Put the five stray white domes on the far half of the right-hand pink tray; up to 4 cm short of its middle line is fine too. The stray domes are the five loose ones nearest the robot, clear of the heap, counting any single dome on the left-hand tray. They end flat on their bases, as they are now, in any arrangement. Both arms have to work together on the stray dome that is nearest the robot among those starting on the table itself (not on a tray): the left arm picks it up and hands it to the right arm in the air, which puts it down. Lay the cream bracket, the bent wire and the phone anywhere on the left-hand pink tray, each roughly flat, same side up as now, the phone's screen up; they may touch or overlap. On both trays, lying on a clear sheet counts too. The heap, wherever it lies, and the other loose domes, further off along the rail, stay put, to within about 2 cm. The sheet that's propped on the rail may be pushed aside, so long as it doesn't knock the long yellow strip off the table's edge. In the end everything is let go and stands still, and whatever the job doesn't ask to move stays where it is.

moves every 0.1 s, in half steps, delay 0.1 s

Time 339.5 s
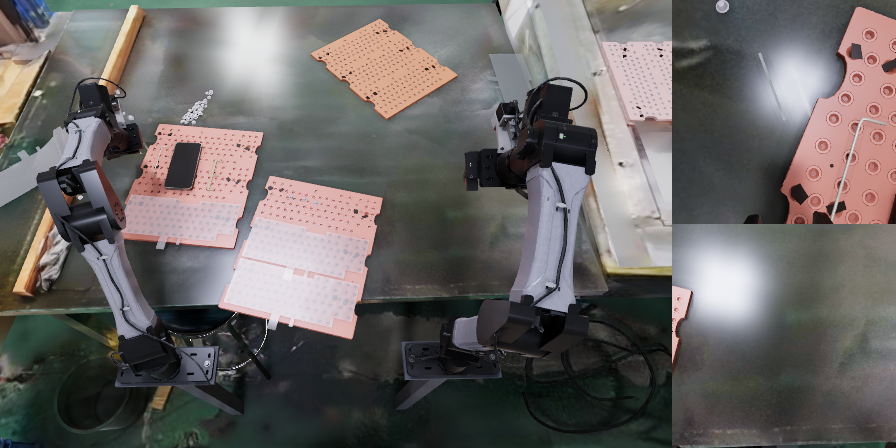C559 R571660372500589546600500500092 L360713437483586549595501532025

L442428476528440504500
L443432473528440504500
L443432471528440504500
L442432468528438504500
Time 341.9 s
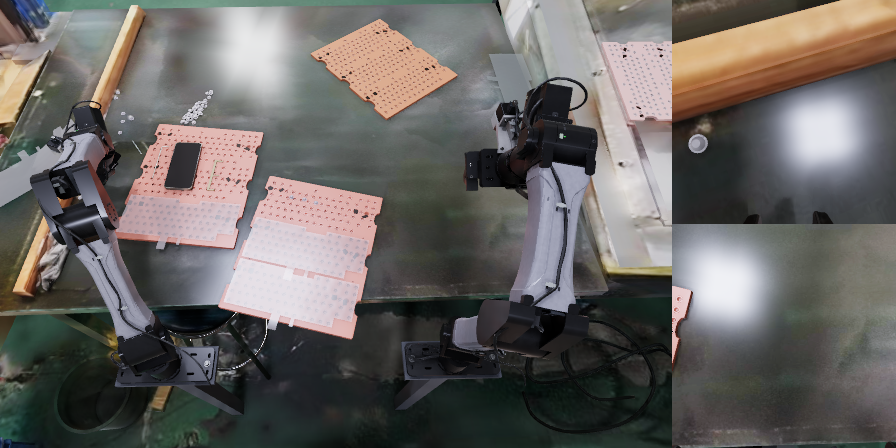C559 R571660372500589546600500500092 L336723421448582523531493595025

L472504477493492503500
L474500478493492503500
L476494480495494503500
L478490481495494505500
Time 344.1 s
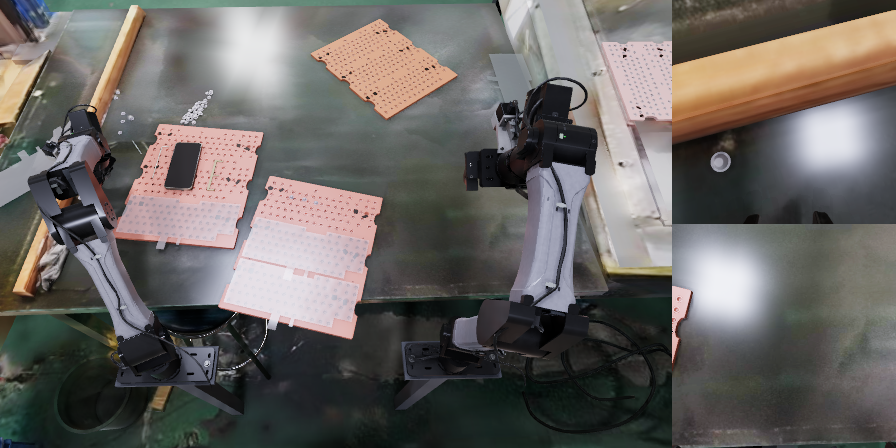C559 R571660372500589546600500500092 L332725419446582519527496596025

L503496497
L503496497
L503496497
L503496497
L503496497
L496502491496498499500
L489508487
L481514483496496499500
L473518482497494497500
L474524480495494497500
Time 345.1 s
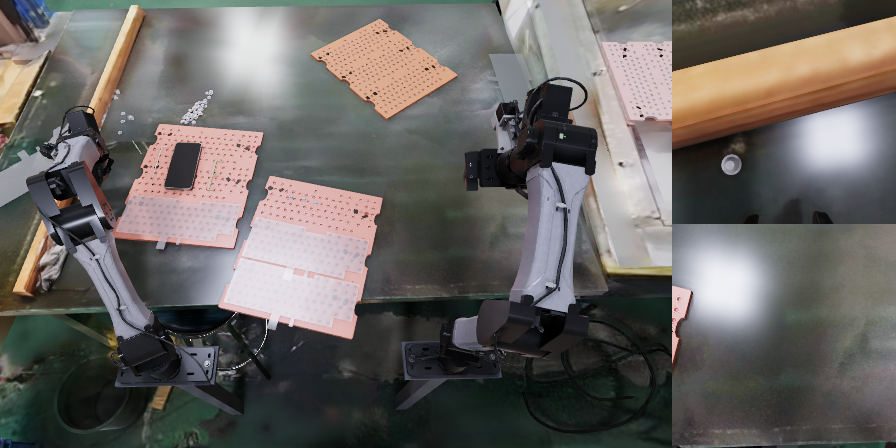C559 R571660372500589546600500500092 L330725417446582517526497597025

L476530480495494497500
L479534483493494496500
L482532488493496496500
L488526491495496497500
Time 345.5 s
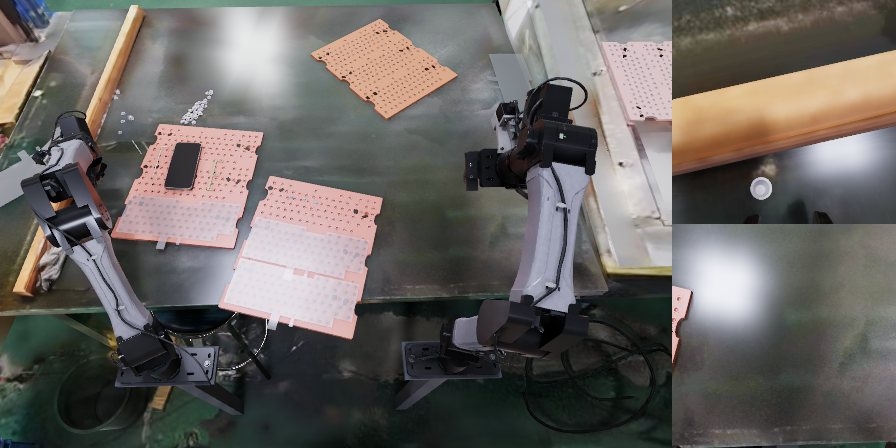C559 R571660372500589546600500500092 L326728414446583513522499598025

L487518495
L486512497
L486512499498496500500
L488518499
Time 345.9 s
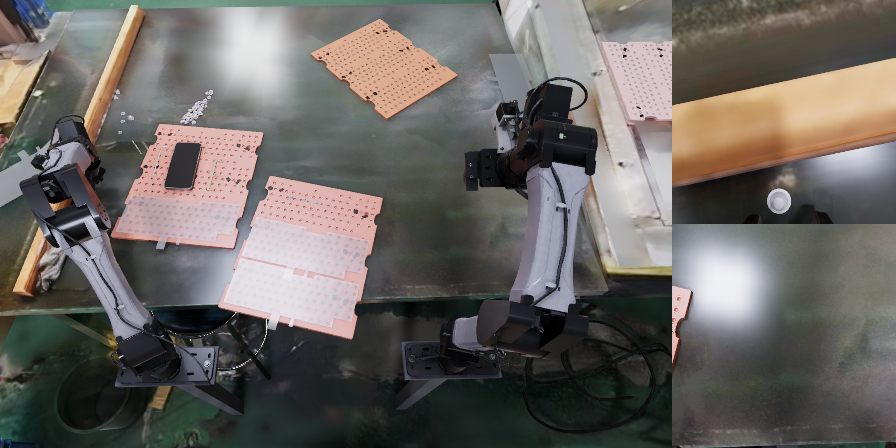C559 R571660372500589546600500500092 L325730412447584511520501598025

L490524500
L494520499498500498500
L496516501
L496514501
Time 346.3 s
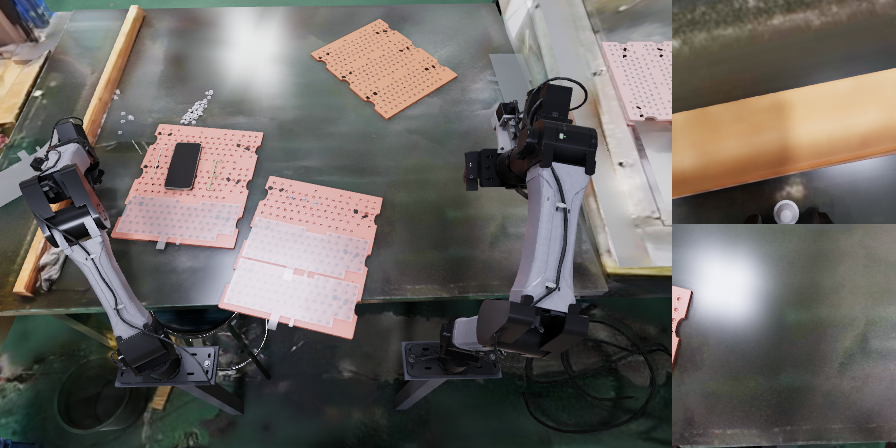C559 R571660372500589546600500500092 L324732411447584509520501598025

L497514503
L499514504
L499514504
L499514504
L499514504
L499514504
L499512504
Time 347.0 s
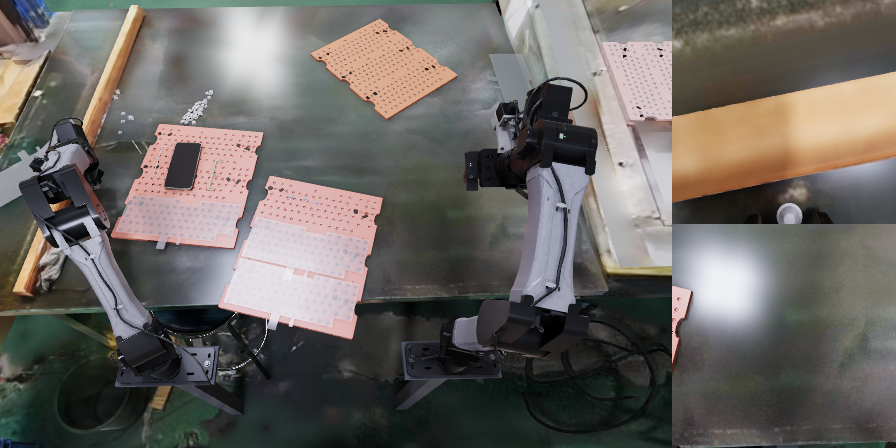C559 R571660372500589546600500500092 L323732411447584509519502598025

L499510504
L499510504
L499510504
L499510504
L499510504
L499510504
L495510505
L493510503
L496510501
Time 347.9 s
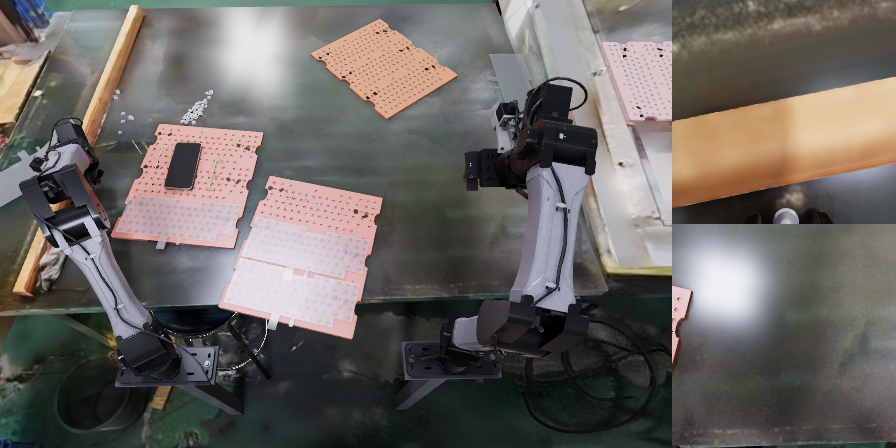C559 R571660372500589546600500500092 L323732412447584509519501598025

L498510500
L500510500
L500510500
L502510498
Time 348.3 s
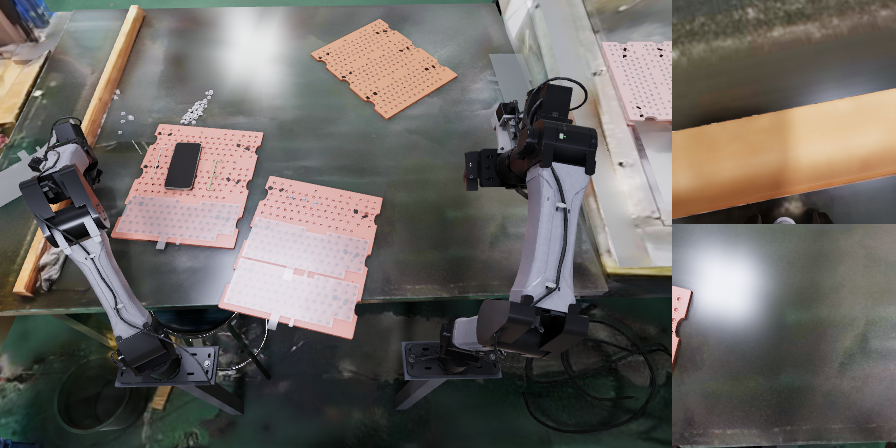C559 R571660372500589546600500500092 L322732412446584509519501598025

L502510498
L502510498
L504510499
L504510499
L502510498
L502510498
L504510499
L502510498
L502510498
L502510498
L502510498
L504510499
L504510499
L505508497
L507504497
L507504497
L507504497
L507504497
L507506497
L507504497
L507504497
L507506497
L507504497
L507504497
L507506497
L507506497
L505504497
L507504497
L507506497
L505506497
L507504497
L507504497
L507504497
L505506497
L507502497
L509500498
L509500498
L509500498
L509500498
L509500498
L507500497
L507500497
L504498499
L504498499
L504498499
L504498499
L504498499
L504498499
L504498499
L504498499
L504498499
L504498499
L504498499
L504498499
L504498499
L504498499
L504498499
L504498499
L504498499
L504498499
L504498499498500500484
L504500499498500500484
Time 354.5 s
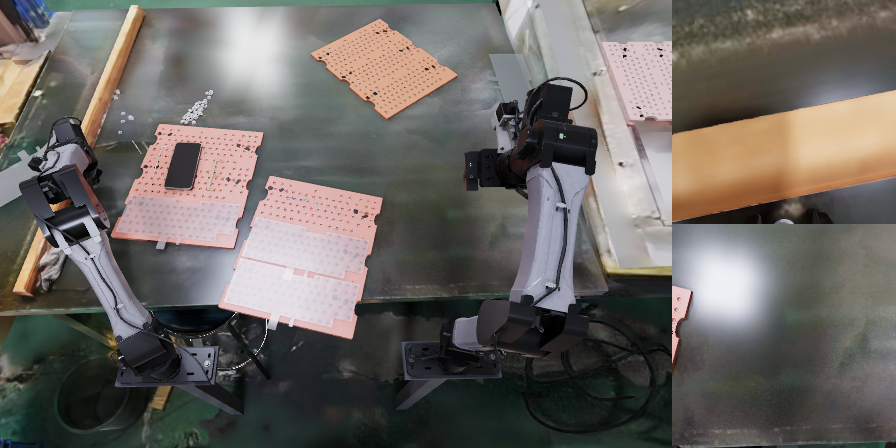C559 R571660372500589546600500500092 L322732412446584509519501598022

L502498500500500500491
L501498504
L501498504
L501498504
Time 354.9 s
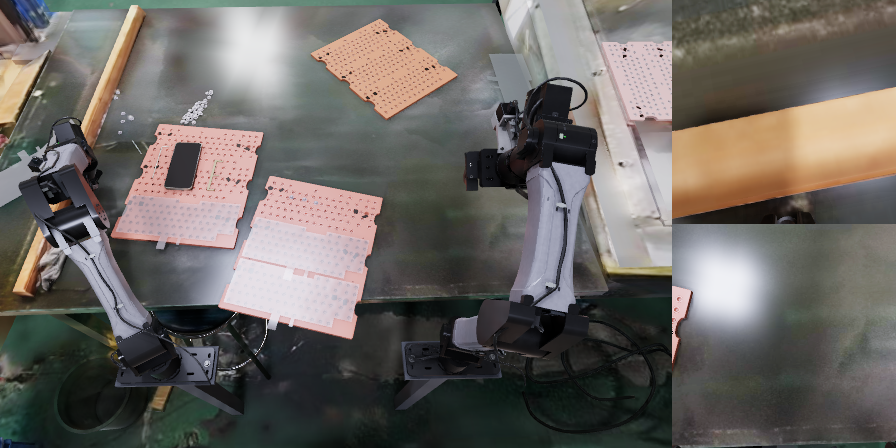C559 R571660372500589546600500500092 L322732411447584508519502598011

L501498504
L501500504
L501498504
L501498504
L501476506505500503500
L502454511511500505500
L501434513515500507500
L497412514518500510500
L488392518521498517500
L483376523526498522500
